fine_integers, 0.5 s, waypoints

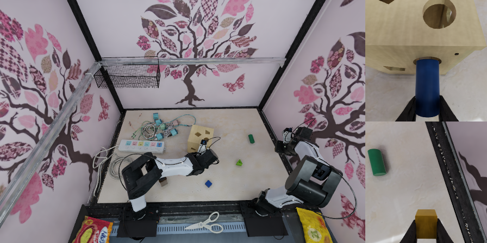R 289 -486 114, 45 -14 -88, -31 -95 -1, 25. L 266 -25 94, 68 -20 -71, -28 -96 -1, 28. Camera -139 85 884, 65 -1 -76, -2 -100 -1
28891,-48573,11386,29420,-4695,7449,2462,26594,-2512,9358,27800,-4064,11545,2796

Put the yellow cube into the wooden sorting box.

28891,-48572,11386,29420,-4696,7449,0,27122,-2790,9049,27856,-4171,11467,0
